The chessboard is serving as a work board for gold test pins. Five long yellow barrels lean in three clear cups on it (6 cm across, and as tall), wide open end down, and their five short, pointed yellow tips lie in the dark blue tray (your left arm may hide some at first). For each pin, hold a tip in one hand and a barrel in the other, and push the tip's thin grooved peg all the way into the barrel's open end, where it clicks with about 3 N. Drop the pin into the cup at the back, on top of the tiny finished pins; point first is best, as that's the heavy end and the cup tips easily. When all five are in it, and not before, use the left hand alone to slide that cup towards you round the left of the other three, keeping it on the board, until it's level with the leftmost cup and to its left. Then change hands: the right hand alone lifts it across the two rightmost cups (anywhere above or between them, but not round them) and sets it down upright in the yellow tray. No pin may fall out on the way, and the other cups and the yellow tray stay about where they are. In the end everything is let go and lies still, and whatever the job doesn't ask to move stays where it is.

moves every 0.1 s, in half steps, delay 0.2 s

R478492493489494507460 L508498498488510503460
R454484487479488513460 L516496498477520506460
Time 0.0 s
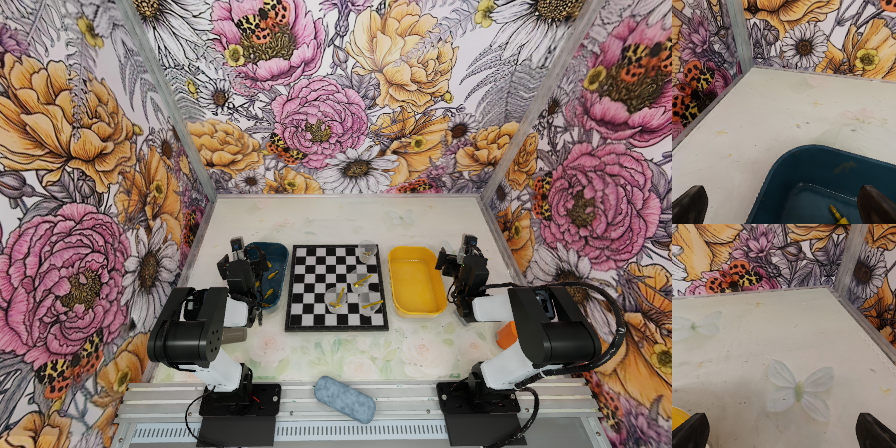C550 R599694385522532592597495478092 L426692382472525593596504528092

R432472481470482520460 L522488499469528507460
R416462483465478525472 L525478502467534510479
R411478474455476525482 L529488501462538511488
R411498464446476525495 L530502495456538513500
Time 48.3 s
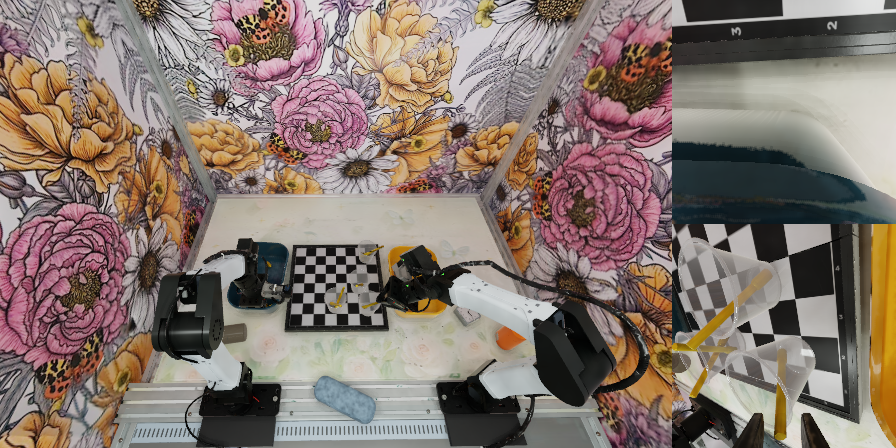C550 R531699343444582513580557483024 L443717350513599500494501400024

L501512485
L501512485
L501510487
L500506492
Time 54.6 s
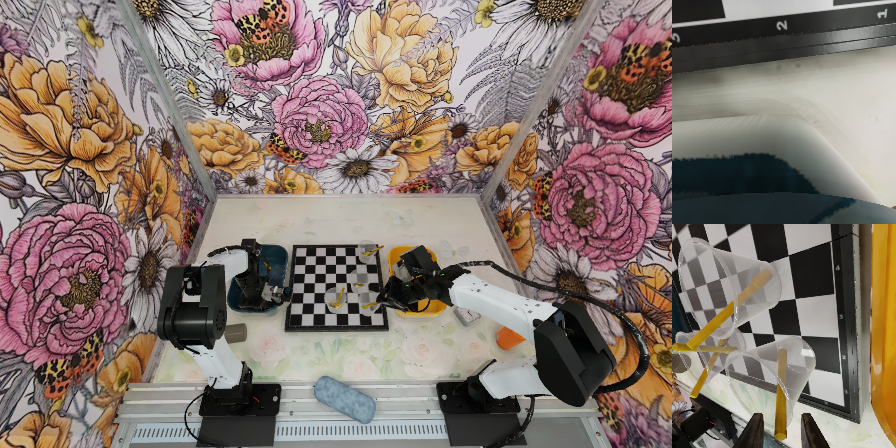C550 R531699343444582513580558483025 L443718347511599488488490401024

L500454500
L502416500
L501380504
L501398504
L501434494
L500472484494500499500
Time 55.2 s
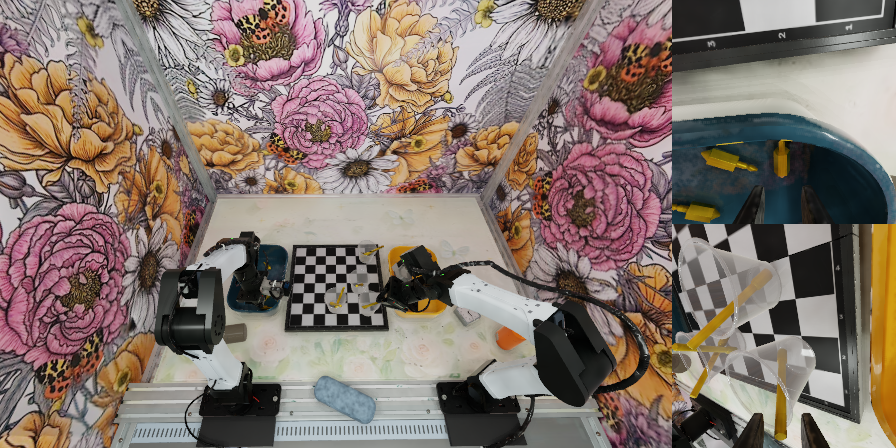C550 R531699343444582513580558483025 L443706349511599490487492401024

L501482487
L501482496
L500484502
L501484504
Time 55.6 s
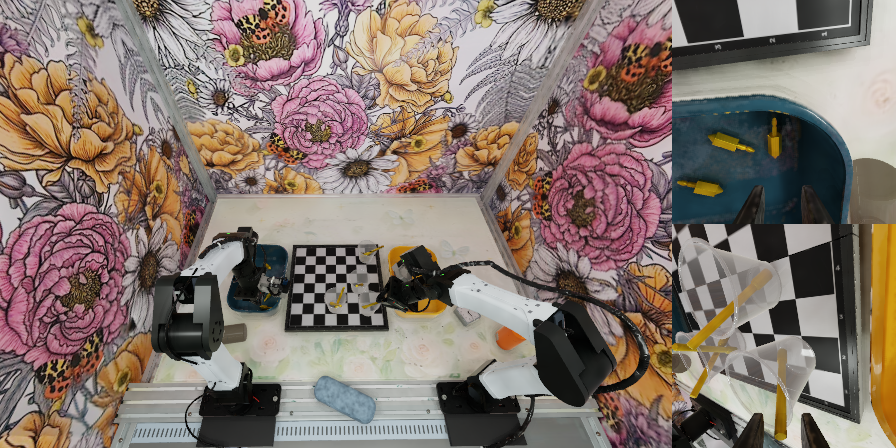C550 R531699343444582513580558483025 L443705346511598486487488402024

L501488506
L501492504
L500494502
L500494502
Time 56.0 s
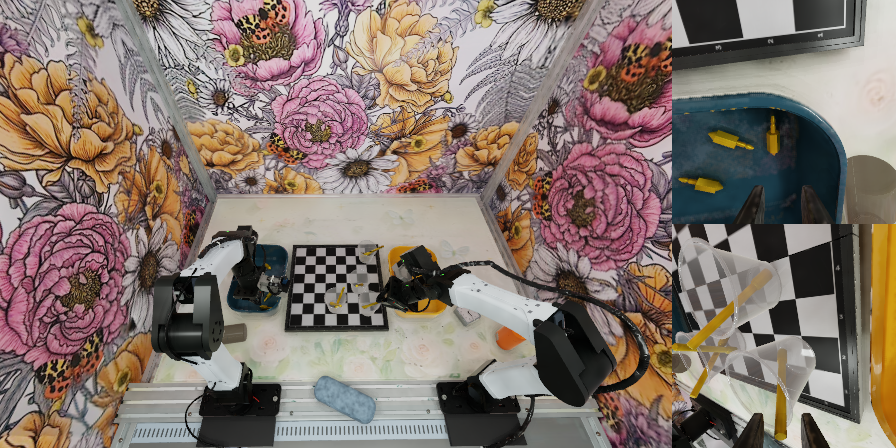C550 R531699343444582513580558483025 L443703346511598486487487402024

L500496502
hold
hold
hold
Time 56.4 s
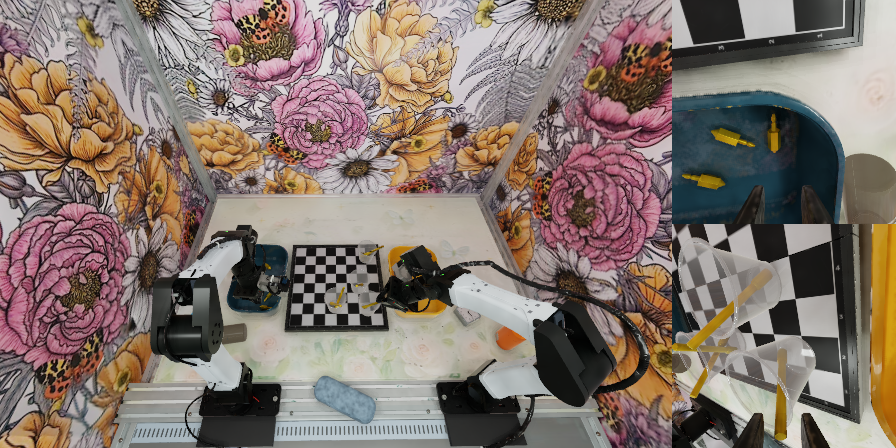C550 R531699343444582513580558483025 L443703346511599487487489401024

L500522502
L502542501
L502558501
L503566497
L502562500
L502556500
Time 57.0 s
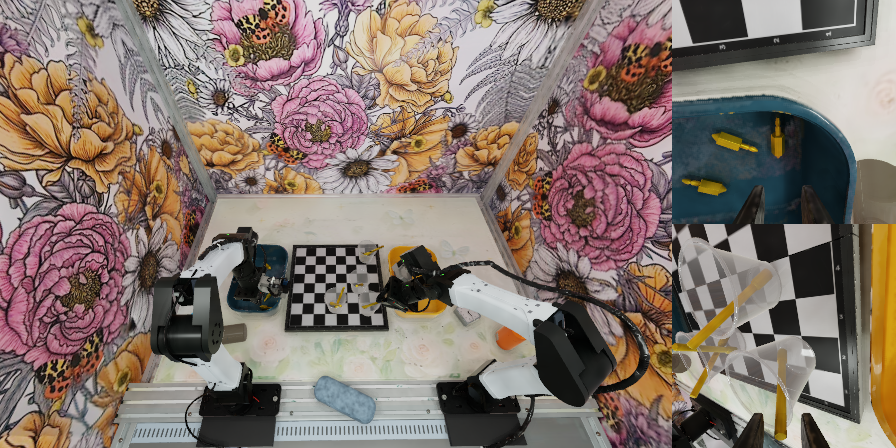C550 R531699343444582513580558483025 L443707347511599489487490401024

L502550500
L501546496
L501538494
L502538491
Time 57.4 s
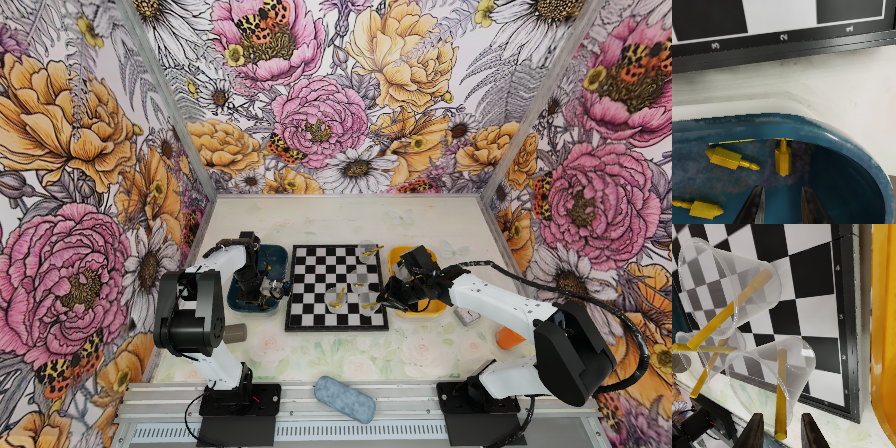C550 R531699343444582513580558483025 L443711348511599490487491401024

L502538491
L501542487494500499500
L501542487494500499500
L501536487494498499500
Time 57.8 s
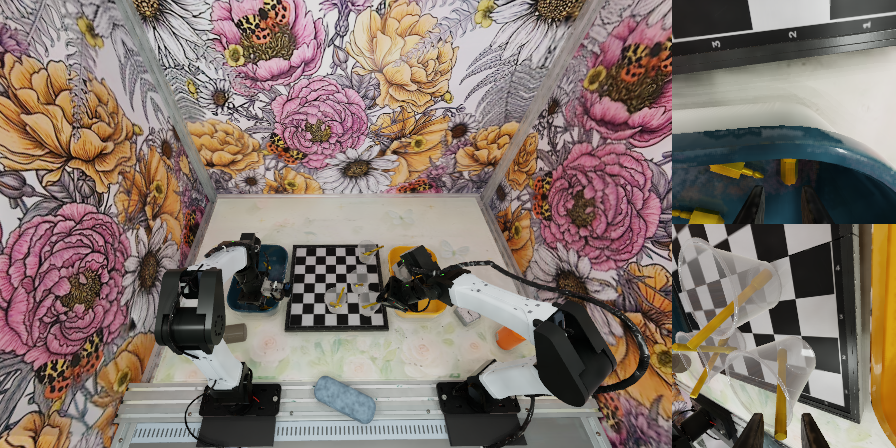C550 R531699343444582513580558483025 L443714348511599490487492401024

L502530489494498499500
L501526487494500499500
L501524485493500498500
L501524485493500498500
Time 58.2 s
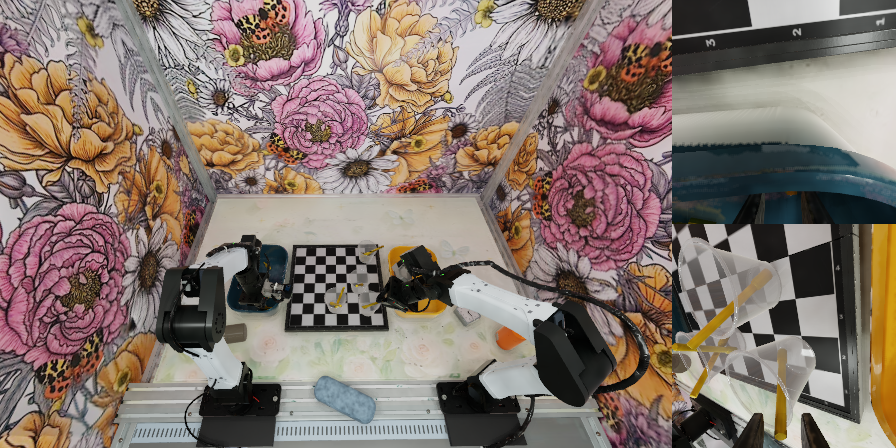C550 R531699343444582513580558483025 L443715349511599491487492401024

L501524485491500498500
L501520487494500499500
L501512494
L501504498
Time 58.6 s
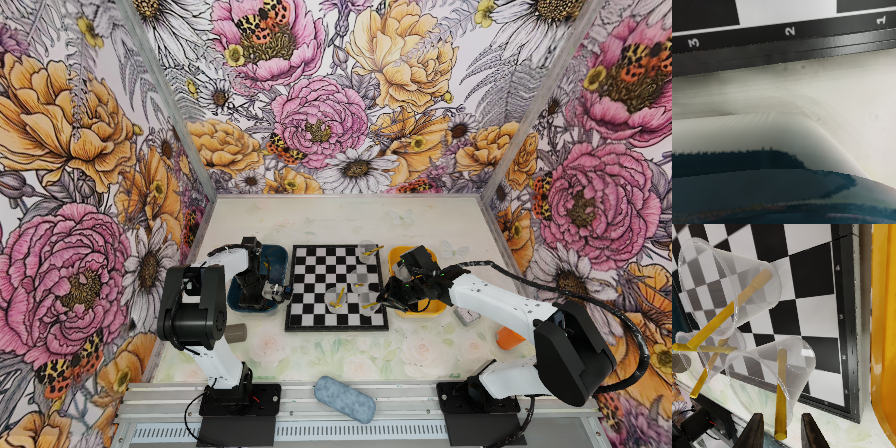C550 R531699343444582513580558483025 L443718347511599488487489401024

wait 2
L500478500
L500454500
L500416500
L500380502
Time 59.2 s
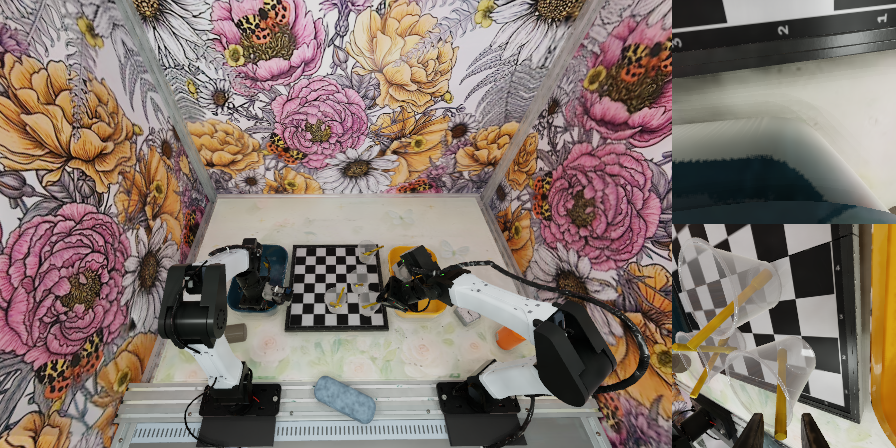C550 R531699343444582513580558483025 L443718346511598486487488402024

L501396504
L500434492
L500472482494500499500
L501482485
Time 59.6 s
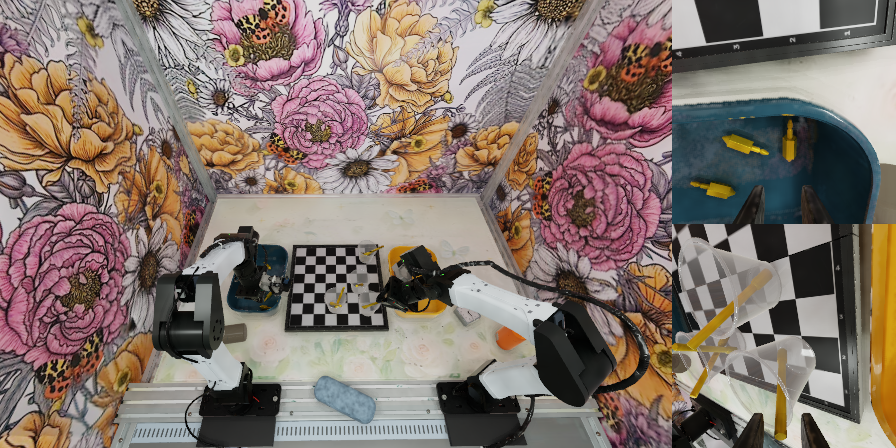C550 R531699343444582513580558483025 L443705349511599490487491401024

L501484494
L499484496
L500484500
L499486504
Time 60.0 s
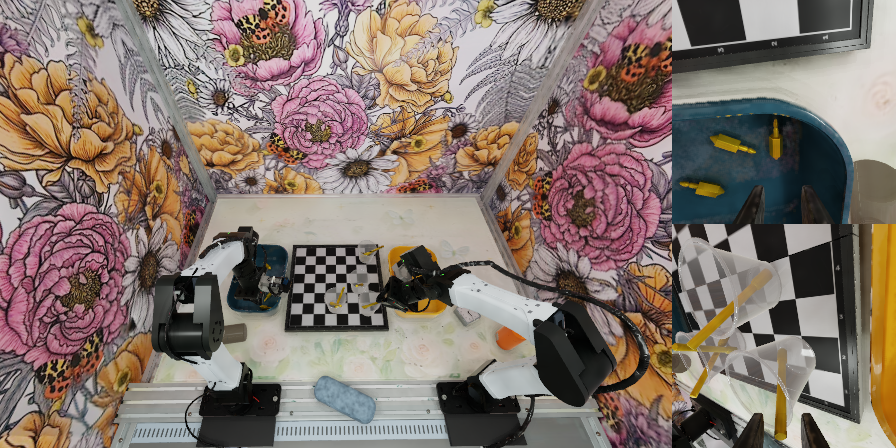C550 R531699343444582513580558483025 L443704346511598486487488402024

L499488506
L499492504
hold
hold
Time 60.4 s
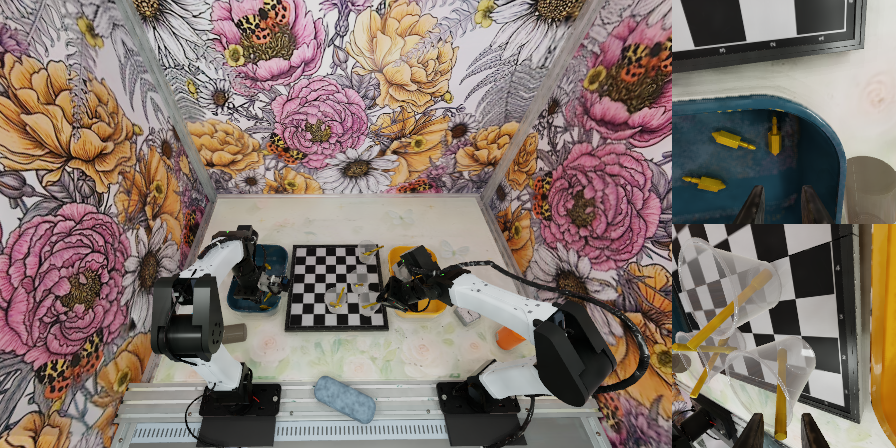C550 R531699343444582513580558483025 L443703347511599487487489401024

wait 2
L500522502
L500542502
L500558502
L500566498
L500562500
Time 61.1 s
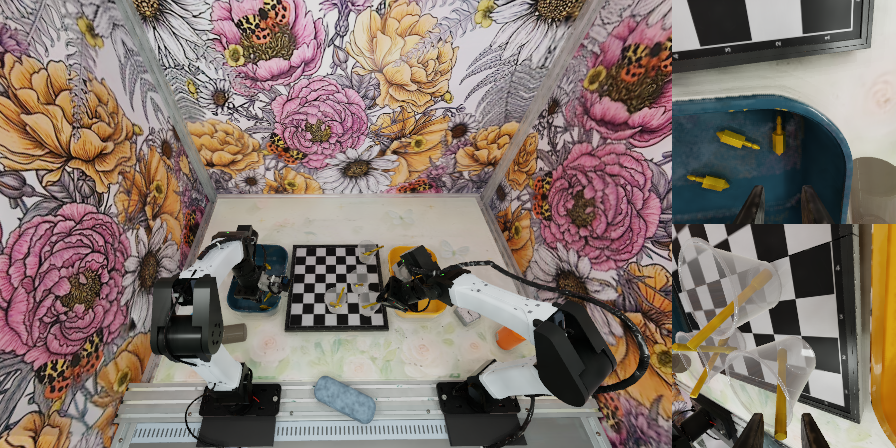C550 R531699343444582513580558483025 L443705347511599489487491401024

L500556500
L500550498
L501546496
L501540494
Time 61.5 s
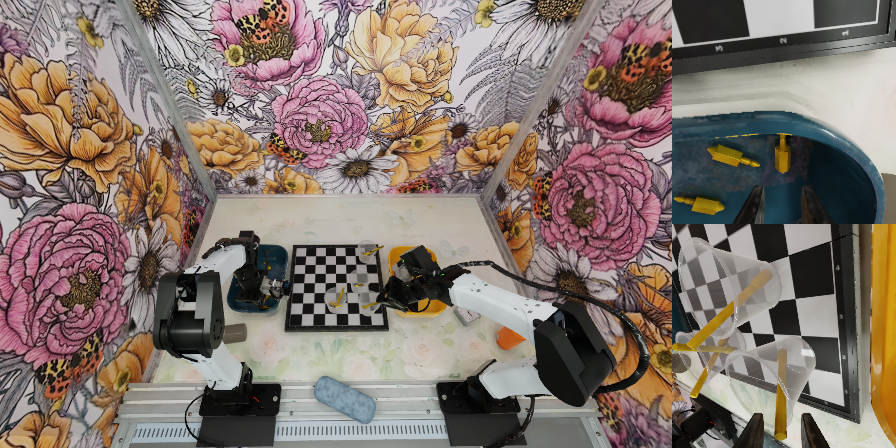C550 R531699343444582513580558483025 L443710348511599490487491401024

L500538492
L500540490494500499500
L499544488494500499500
L501544487492500500500
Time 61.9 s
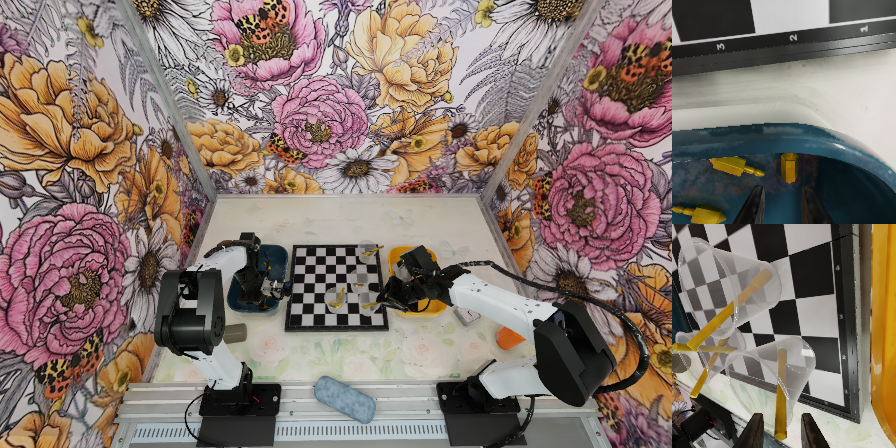C550 R531699343444582513580558483025 L443713349512599491487492401024

L501536487494500499500
L501530487494500499500
L499526486494500499500
L501524485494500499500
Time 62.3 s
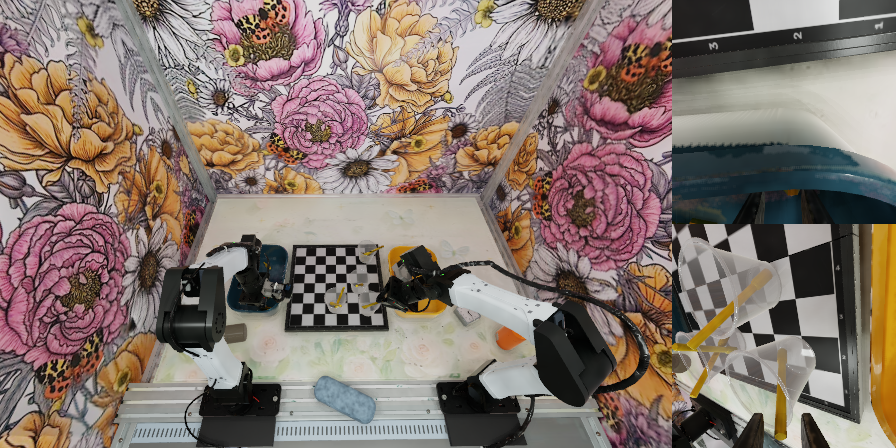C550 R531699343444582513580558483025 L443715349512599491487492401024

L501524485494500499500
L501524485492500500500
L499520488494500499500
L501512494
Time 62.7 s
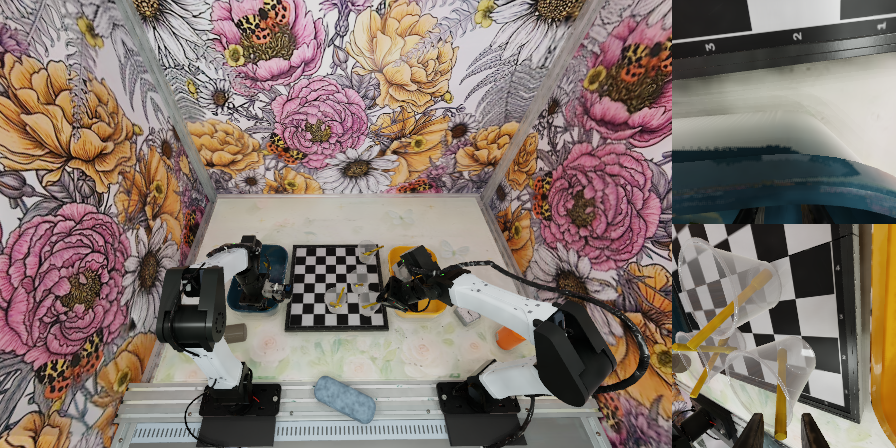C550 R531699343444582513580558483025 L443716348512599489487491401024

L499506496
hold
hold
hold
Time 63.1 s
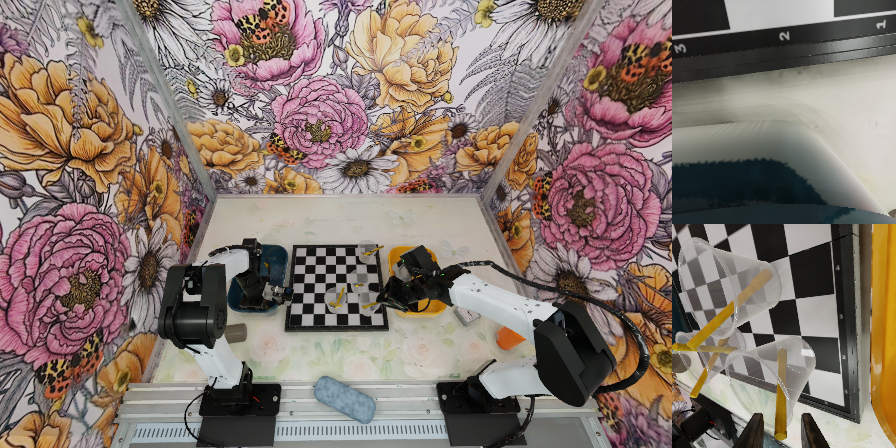C550 R531699343444582513580558483025 L444718347512599488487489401024

L500478500
L500454500
L500416500
L501380504
L500396502
L500432492
L499470480494500501500
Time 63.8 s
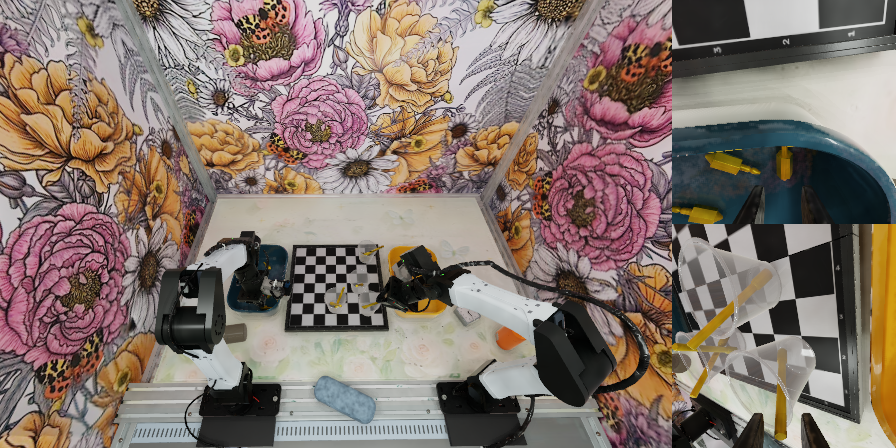C550 R531699343444582513580558483025 L444706349512599490487492401024

L499482486
L499482494
L500484498
L499484502
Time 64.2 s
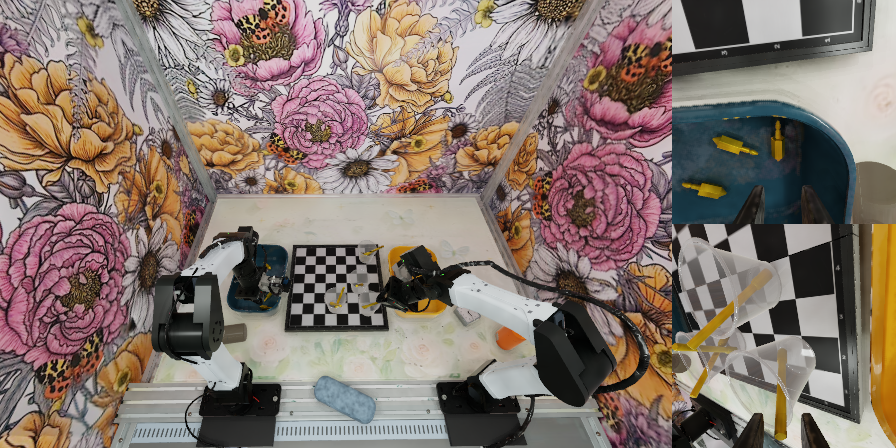C550 R531699343444582513580558483025 L444705347512598487487488401024

L499486504
L498488507
L499494502
hold
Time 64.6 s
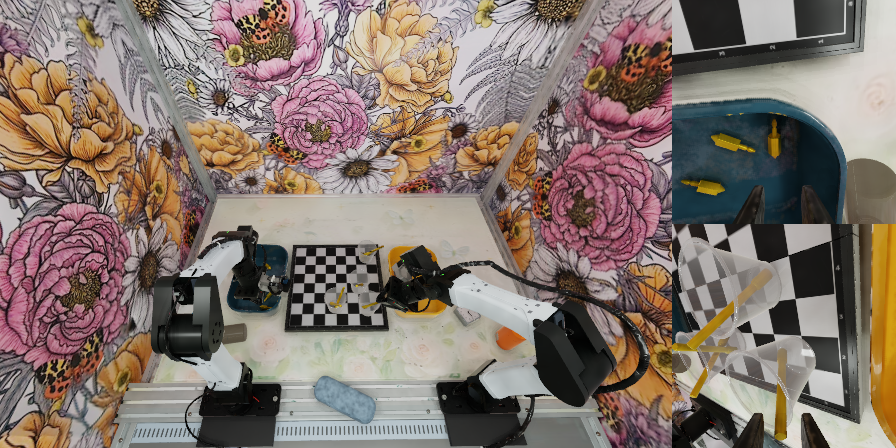C550 R531699343444582513580558483025 L444703347512598487487489401024

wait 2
L496522501
L497542503
L499558502
L500566498
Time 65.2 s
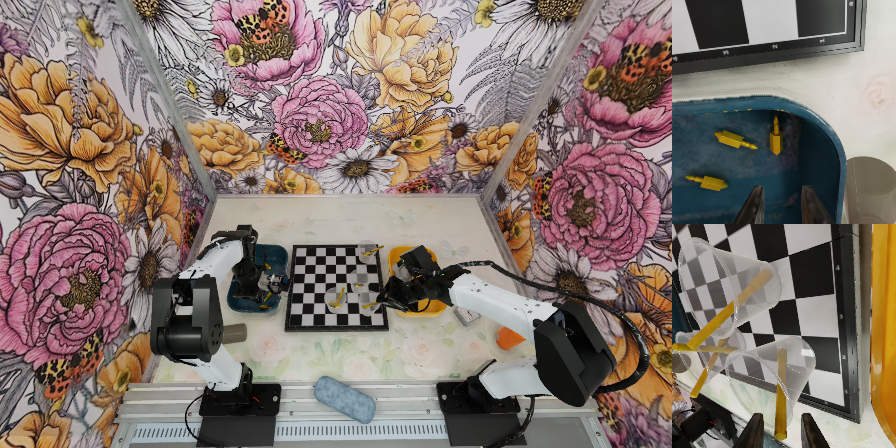C550 R531699343444582513580558483025 L443703347512599489487490401024

L500562498
L498556500
L498550500
L500546498
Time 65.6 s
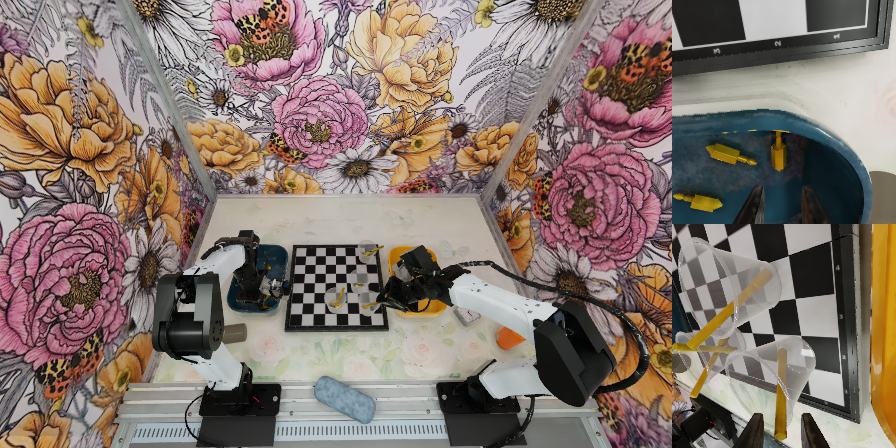C550 R531699343444582513580558483025 L443709347512599489487491401024

L499538496
L499538494
L500538492
L500542490492502502500
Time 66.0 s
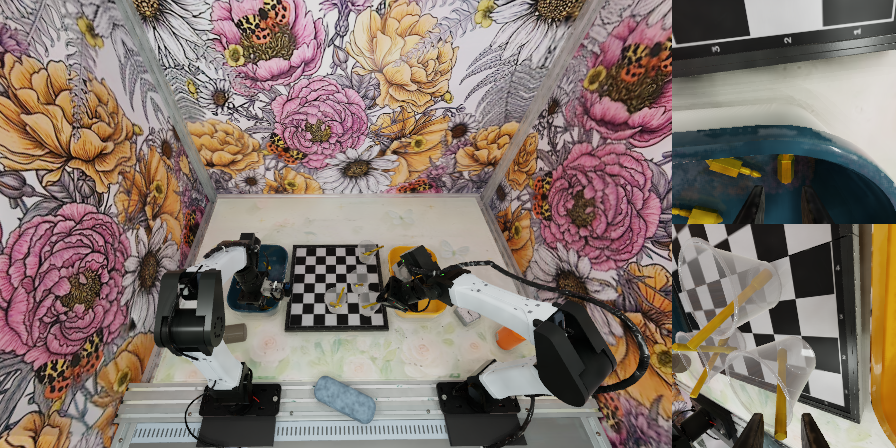C550 R531699343444582513580558483025 L443712348512599491487492401024

L500542490492502502500
L500536490494500501500
L500528490
L499524488
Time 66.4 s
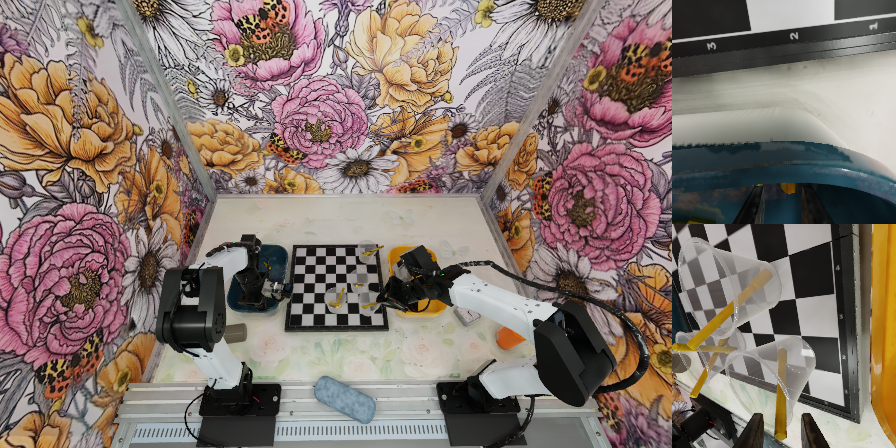C550 R531699343444582513580558483025 L443715348511599490487491401024

L499522488
L499522488494500499500
L499522488494500499500
L500520490494500499500
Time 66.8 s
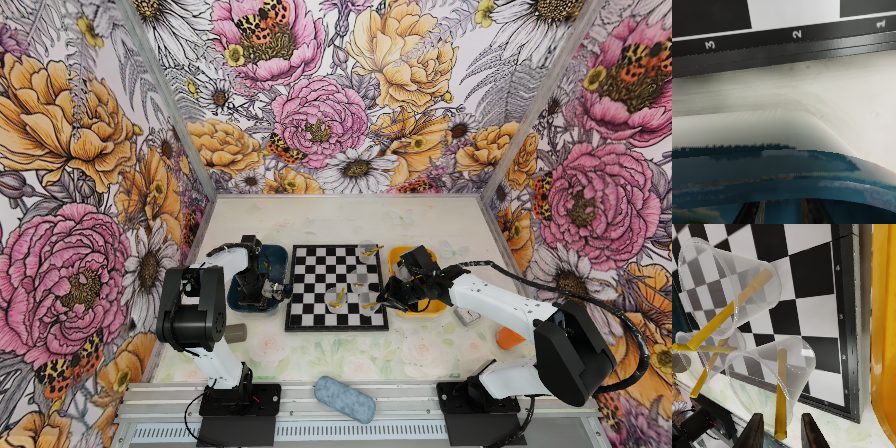C550 R531699343444582513580558483025 L443716348511599490487492401024

L501514494
L501506498
hold
hold
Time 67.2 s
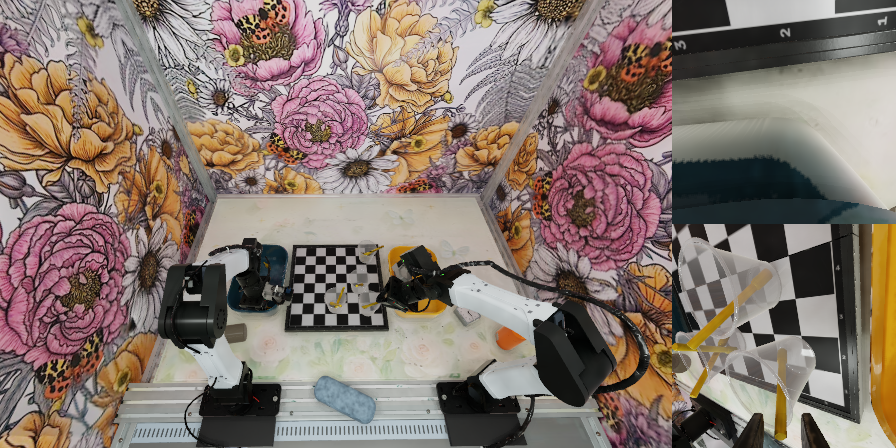C550 R531699343444582513580558483025 L443718347511599488487489401024

hold
R500500500500500500475 L500500500500500500477
R500500500500500500475 L500500500500500500477
R500500500500500500492 L500500498500500500490
R500500500498500500494 L500500498500500500490
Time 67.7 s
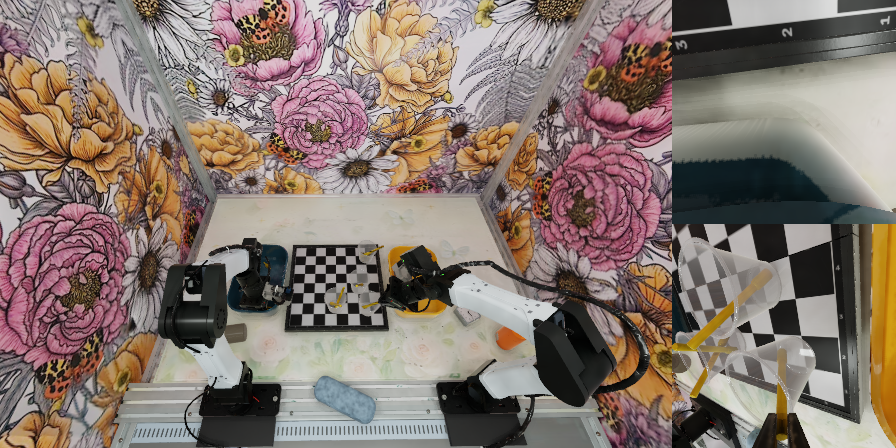C550 R531699343444582513580558483006 L443718347511599488487489401011

R500500500500500500494 L500500498500500500490
R500500500500500500494
R502492500 L500482498
R504482501 L500464498
R506472501 L501436498
R508464500 L500408502
R507456502 L500388508
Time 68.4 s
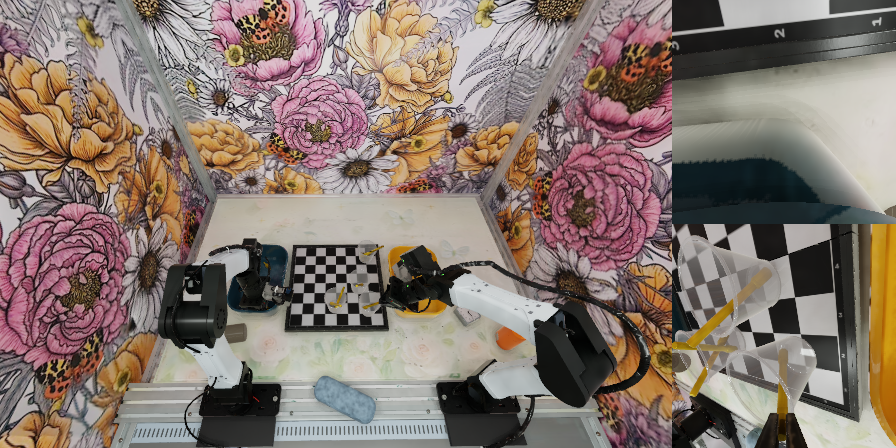C550 R532699342445582512581557483006 L443717345511598485487487402011

R507452504 L499386504
R509440504 L521408509503500487490
R511430503 L540428519504500474490
R504424507501498504494 L561440533509498461490
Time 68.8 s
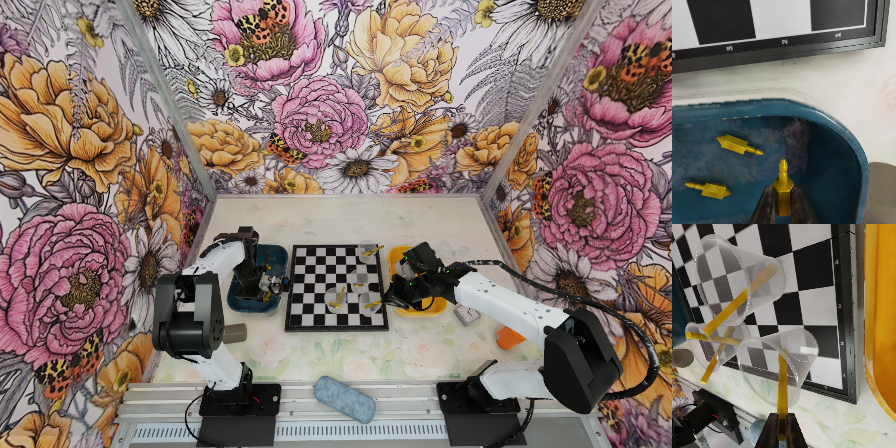C550 R533693342445582512581557483006 L443703349512599489487491401011

R494424508501498506494 L574442544513498452490
R491446504499498506494 L562454536511498460490
R474458512500496508494 L568454541512498458490
R456462521501494512494 L573452548513498454490
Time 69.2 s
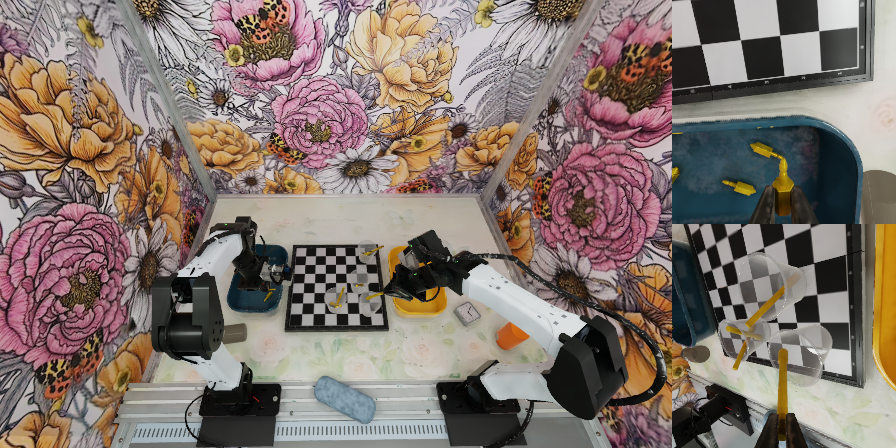C550 R533682344443581514580558485006 L451696353528596494488497401011

R457468525501496512494 L565456546513498460490
R445468528501496514494 L570450553516498457490
R438466533504496517494 L578446557519498452490
R444468532504496516494 L566450552519498458490
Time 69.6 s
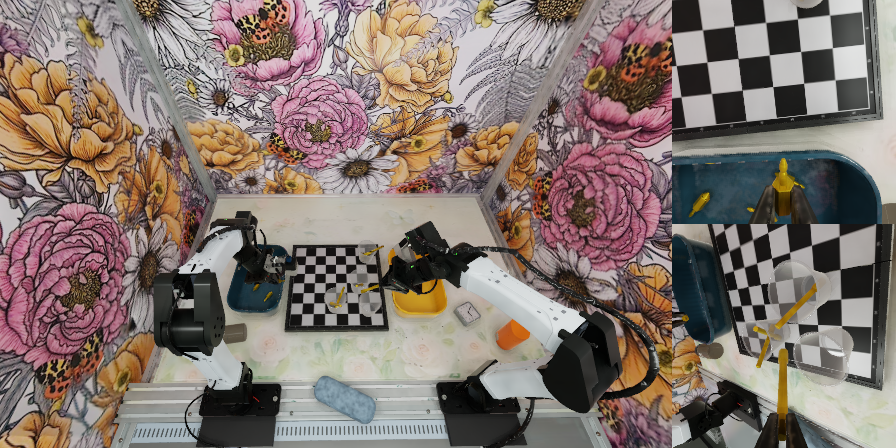C550 R528679346440579513578561487006 L458693358543590497489502401011

R437462538507496519494 L572442553520498456490
R434458541507496521494 L579436553521498452490
R443464536506498517494 L568442545519498458490
R437460538507496519494 L560442535516500463490
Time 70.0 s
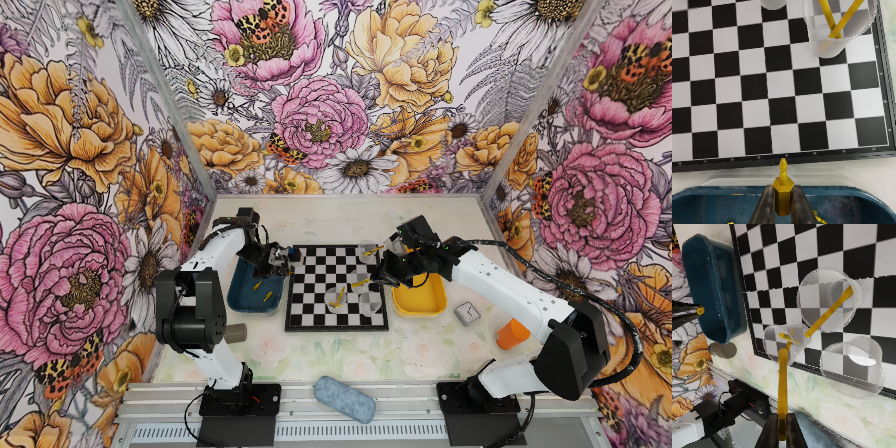C550 R521675350436576513575565491006 L466689363558582503491510401011

R432456541507496521494 L551446523515500468490
R422454545510494522494 L544450518512500474490
R426456544510496522494 L536454514512500481490
R437460538507496519494 L529458508509500486490
